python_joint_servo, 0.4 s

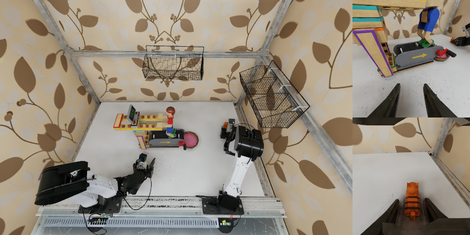R joints -18 124 44 57 -12 -5, 476 -423 21, 92 -8 -39, -9 -100 0, 52. L joints -72 86 11 51 -50 -19, 214 73 97, 91 -31 -28, -32 -95 -1, 48. Camera -112 -76 867, 63 1 -78, 1 -100 0
right.servo_j([-0.310, 2.167, 0.773, 0.990, -0.211, -0.093])
right.gripper.move(0.052)
left.servo_j([-1.254, 1.508, 0.185, 0.888, -0.867, -0.339])
left.gripper.move(0.048)

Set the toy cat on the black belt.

right.servo_j([-0.308, 2.169, 0.774, 0.986, -0.208, -0.089])
right.gripper.move(0.049)
